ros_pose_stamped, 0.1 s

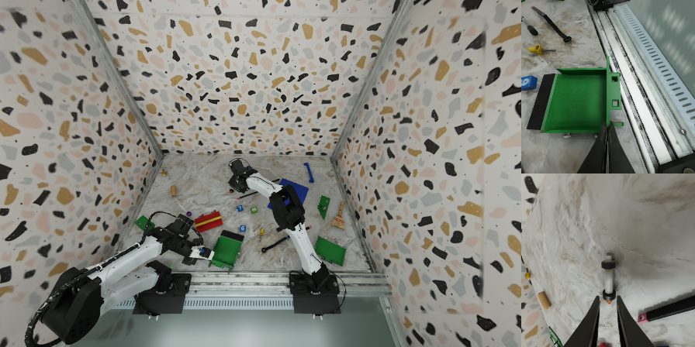R 463 59 49, 40 35 -85, -33 -81 -49, 22. L 83 135 52, -16 -70 -70, -96 28 -5, 4. Camera -133 -52 872, 64 -3 -76, 0 -100 4
right_pose: {position: {x: 0.4633, y: 0.0592, z: 0.0488}, orientation: {x: -0.937, y: 0.213, z: -0.164, w: 0.224}}
right_gripper: {position: 0.0222}
left_pose: {position: {x: 0.0833, y: 0.1348, z: 0.0523}, orientation: {x: 0.544, y: -0.744, z: 0.253, w: 0.295}}
left_gripper: {position: 0.0039}

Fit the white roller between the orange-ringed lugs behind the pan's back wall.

right_pose: {position: {x: 0.4720, y: 0.0607, z: 0.0358}, orientation: {x: -0.936, y: 0.213, z: -0.167, w: 0.224}}
right_gripper: {position: 0.0219}
left_gripper: {position: 0.0000}
